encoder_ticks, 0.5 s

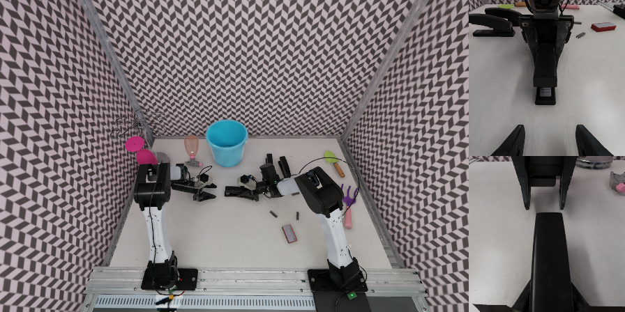R joints 29 132 70 18 -52 -38, 366 48 12, 1 90 -43, 100 -1 0, 31. L joints 4 128 73 -42 67 98, 361 169 32, -1 -92 -38, -100 0 2, 52. Camera -120 53 885, 64 2 -77, 1 -100 -2
2376,3547,2842,2252,1459,1618,31,2089,3499,2877,1564,2814,3161,52

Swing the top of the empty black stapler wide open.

2380,3528,2850,2217,1467,1616,50,2071,3494,2865,1618,2813,3113,52
